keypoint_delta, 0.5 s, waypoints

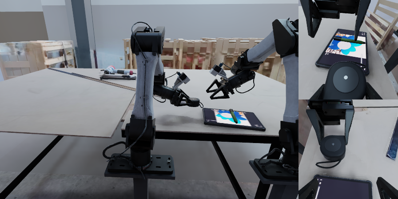R 301 271 787, -83 55 10, 12 0 99, 91. L 194 301 765, 94 34 -4, -3 -4 -100, 59. Camera 391, 0 36 93, 100 0 0

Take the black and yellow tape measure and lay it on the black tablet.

R575484510547557496561561503 L592517457504505614478499529
